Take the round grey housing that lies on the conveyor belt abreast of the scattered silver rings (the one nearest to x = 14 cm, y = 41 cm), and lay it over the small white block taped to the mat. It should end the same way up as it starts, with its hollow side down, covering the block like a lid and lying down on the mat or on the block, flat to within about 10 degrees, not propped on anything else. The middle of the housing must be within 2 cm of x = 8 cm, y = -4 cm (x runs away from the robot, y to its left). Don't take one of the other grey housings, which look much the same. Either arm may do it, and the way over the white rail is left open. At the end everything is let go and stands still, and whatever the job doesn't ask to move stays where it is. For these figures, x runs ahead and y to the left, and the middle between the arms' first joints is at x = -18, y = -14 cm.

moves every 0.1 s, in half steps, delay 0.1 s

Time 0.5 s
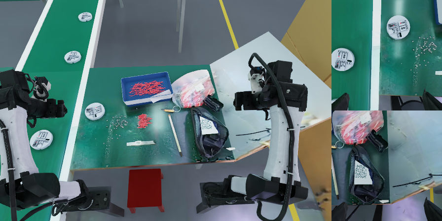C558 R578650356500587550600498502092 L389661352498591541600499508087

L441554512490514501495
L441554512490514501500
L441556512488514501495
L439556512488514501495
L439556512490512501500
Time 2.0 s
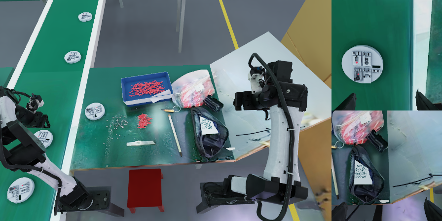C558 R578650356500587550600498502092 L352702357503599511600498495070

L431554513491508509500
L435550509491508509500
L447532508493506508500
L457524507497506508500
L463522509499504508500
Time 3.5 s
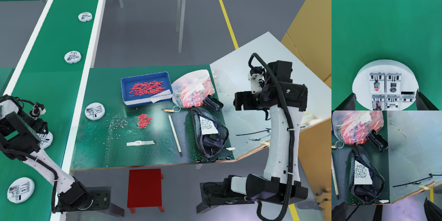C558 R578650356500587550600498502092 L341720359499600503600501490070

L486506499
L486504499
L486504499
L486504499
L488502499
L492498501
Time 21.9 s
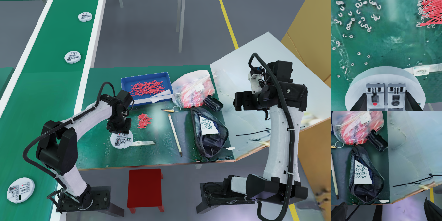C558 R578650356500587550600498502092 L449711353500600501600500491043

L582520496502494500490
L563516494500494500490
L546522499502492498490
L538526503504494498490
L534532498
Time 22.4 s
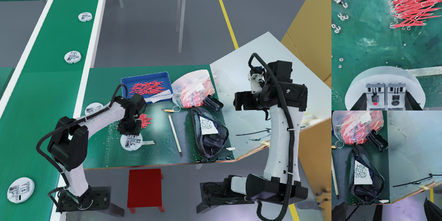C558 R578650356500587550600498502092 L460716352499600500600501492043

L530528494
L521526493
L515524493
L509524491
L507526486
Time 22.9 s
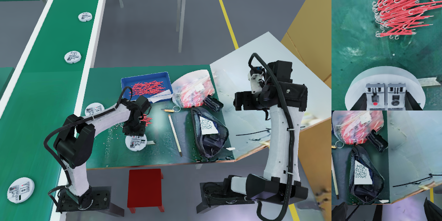C558 R578650356500587550600498502092 L464720354501600502600499493043

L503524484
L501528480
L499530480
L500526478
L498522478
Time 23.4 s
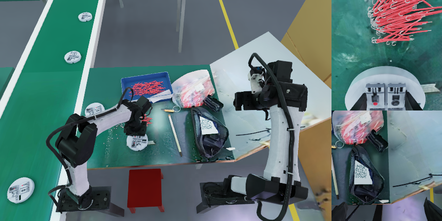C558 R578650356500587550600498502092 L465722354501600502600499493043

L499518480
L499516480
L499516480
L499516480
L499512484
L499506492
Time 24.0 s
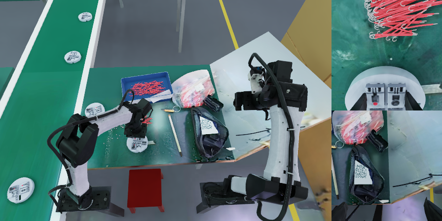C558 R578650356500587550600498502092 L465724352500600501600500493043

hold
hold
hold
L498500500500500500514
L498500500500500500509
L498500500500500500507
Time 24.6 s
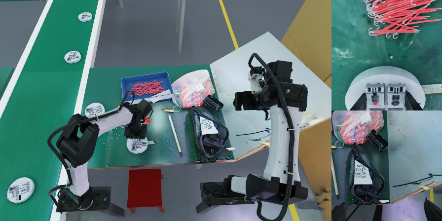C558 R578650356500587550600498502092 L464725352499600500600501493053

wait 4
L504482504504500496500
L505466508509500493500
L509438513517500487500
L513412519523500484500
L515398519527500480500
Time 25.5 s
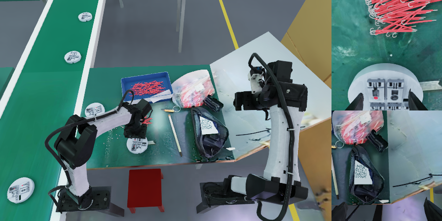C558 R578650356500587550600498502092 L465719353503600505600497493052

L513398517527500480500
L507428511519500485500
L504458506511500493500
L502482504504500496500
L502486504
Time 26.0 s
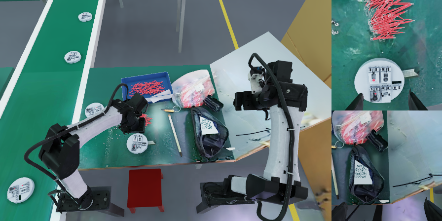C558 R578650356500587550600498502092 L466708354511598516599490493052

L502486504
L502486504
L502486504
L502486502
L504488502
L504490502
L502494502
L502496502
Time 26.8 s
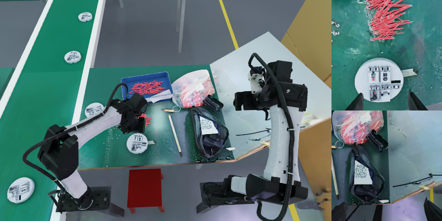C558 R578650356500587550600498502092 L467707355511598517599490493052

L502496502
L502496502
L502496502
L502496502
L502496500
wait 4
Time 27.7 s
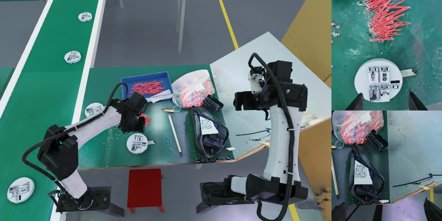C558 R578650356500587550600498502092 L467707355512598517599489493052

hold
hold
hold
hold
hold
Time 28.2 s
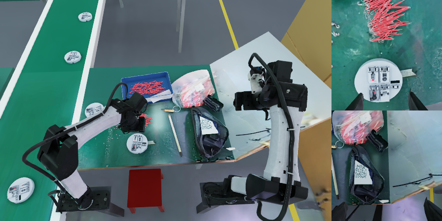C558 R578650356500587550600498502092 L467707355512598517599489493052

hold
hold
hold
hold
hold
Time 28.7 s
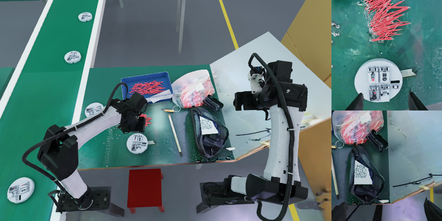C558 R578650356500587550600498502092 L467707355512598517599489493052

done
